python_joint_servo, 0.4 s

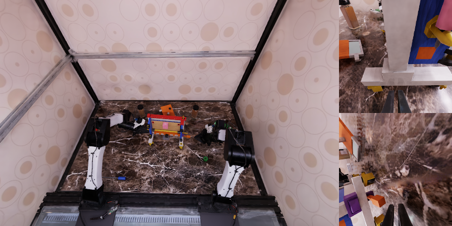R joints -8 111 56 -13 -46 28, 387 -237 21, 36 67 -65, -29 -58 -76, 5. L joints -7 140 98 -49 70 92, 423 102 41, -10 -93 -34, -99 11 -1, 8. Camera -121 -72 885, 64 2 -77, 2 -100 -1
right.servo_j([-0.137, 1.946, 0.971, -0.220, -0.796, 0.485])
right.gripper.move(0.005)
left.servo_j([-0.117, 2.447, 1.711, -0.859, 1.224, 1.607])
left.gripper.move(0.008)

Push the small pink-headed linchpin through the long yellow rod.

right.servo_j([-0.137, 1.946, 0.971, -0.220, -0.796, 0.488])
right.gripper.move(0.004)
left.servo_j([-0.140, 2.418, 1.668, -0.781, 1.224, 1.533])
left.gripper.move(0.007)
